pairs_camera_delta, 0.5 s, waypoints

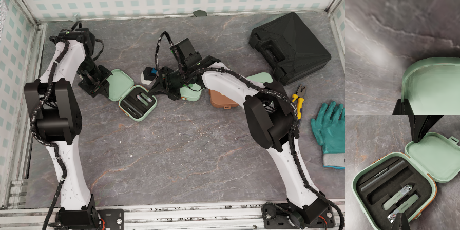R -67 -74 929, -79 34 51, -16 -92 37, 0. L -229 -71 957, 21 52 83, 66 -70 27, 2. Camera 880, -2 -37 -93

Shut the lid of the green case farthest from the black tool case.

R: position x=+1 y=+3 z=+4 rotation rx=+0.0 ry=-0.1 rz=+0.0 | L: position x=-2 y=-2 z=+1 rotation rx=+0.8 ry=-0.6 rz=+0.2 grip=-2
